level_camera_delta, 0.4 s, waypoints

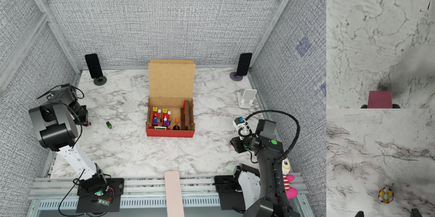R 345 786 330, -14 86 48, 96 0 28, 40. L -413 821 450, 0 100 0, -23 0 97, 20. Camera 856, 0 84 55, 100 0 0

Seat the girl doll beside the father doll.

R500500500500500500501 L502509495499497499489
